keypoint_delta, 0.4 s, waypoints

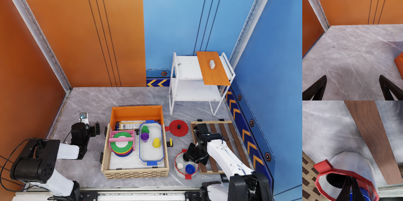R 202 833 319, -18 98 7, 84 19 -50, 4. L -375 810 521, -16 41 90, 99 9 14, 97. Camera 891, -1 76 65, 100 1 0

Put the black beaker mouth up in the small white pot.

R500510499509502490502499494 L500500500
